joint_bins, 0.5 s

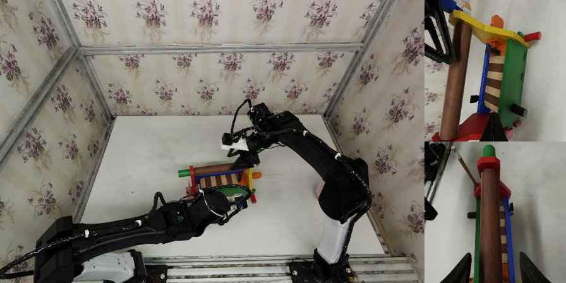R joints 25 110 101 -65 -40 -63, 323 -23 199, -8 67 -74, 99 10 -2, 55. L joints -68 69 45 -20 -33 31, 205 33 169, 73 -35 -59, -68 -24 -70, 0. Camera -149 59 875, 64 -2 -77, -2 -100 0

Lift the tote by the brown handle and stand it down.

128 128 127 129 128 128 149 128 128 128 128 128 128 0
